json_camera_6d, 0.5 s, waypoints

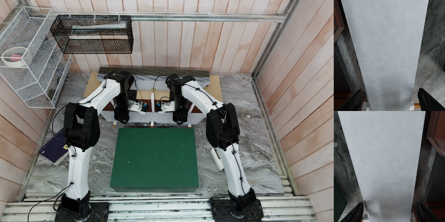R 62 28 994, -1 55 83, 6 -83 55, 74. L -202 23 993, -1 57 82, -4 82 -57, 74. Camera 898, 1 -56 -83
{"right": {"position": [0.062, 0.028, 0.994], "rotation": [-0.998, -0.055, 0.024, 0.059, -0.831, 0.553], "gripper": 0.074}, "left": {"position": [-0.202, 0.023, 0.993], "rotation": [0.999, 0.044, -0.014, -0.044, 0.820, -0.570], "gripper": 0.074}}

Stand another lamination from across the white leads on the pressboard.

{"right": {"position": [0.062, 0.028, 0.994], "rotation": [-0.998, -0.055, 0.024, 0.059, -0.831, 0.553], "gripper": 0.050}, "left": {"position": [-0.201, 0.022, 0.992], "rotation": [0.999, 0.048, -0.009, -0.044, 0.811, -0.583], "gripper": 0.050}}
